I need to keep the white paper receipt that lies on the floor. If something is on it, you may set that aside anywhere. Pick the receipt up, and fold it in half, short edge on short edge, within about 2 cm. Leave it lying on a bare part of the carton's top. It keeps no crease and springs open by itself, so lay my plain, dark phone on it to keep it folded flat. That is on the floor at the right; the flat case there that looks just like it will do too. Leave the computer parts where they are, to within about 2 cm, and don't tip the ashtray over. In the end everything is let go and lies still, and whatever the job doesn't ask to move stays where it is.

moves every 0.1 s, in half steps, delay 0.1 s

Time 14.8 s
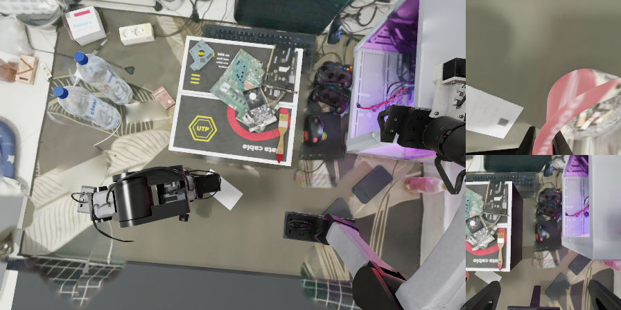C584 R587632284504589546599501488092 L463747248490600500401491513026

R523552458511510501500
R514526475514504498500
R515526481516502498500
R520536482516502500500
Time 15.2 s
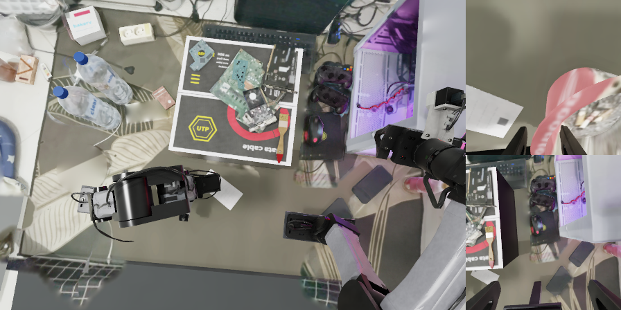C584 R590642276507589544598502481092 L463747248490600501401490513035

R519540478513504501500
R518540476515502500500 L499484498
R519540478516502498500 L502466499
R520546474516502500500 L504456499
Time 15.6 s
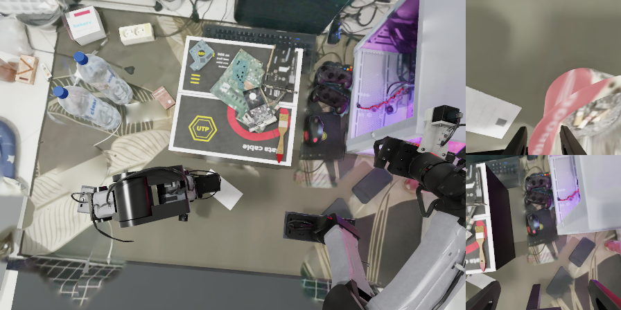C584 R595652270509588546597504474092 L461747248488599500402488513035

R520548476514502498500 L520444498
R521548478516502498500 L526440497500502494500
R523554477516502498500 L527440494
R526556474516502498500 L545454489500508494500
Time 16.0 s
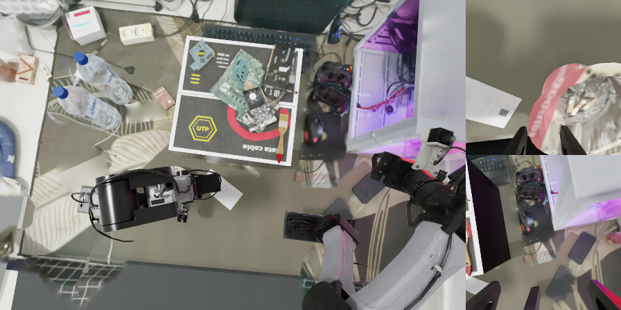C584 R599662263511588547595505468092 L462741248488599500402488513035

R526556476513502496500 L562468485500512492500
R528556480513502494500 L572478482500514492500
R519534493513498494500 L554484487500510492500
R521534492513498494500 L548490486498510494500
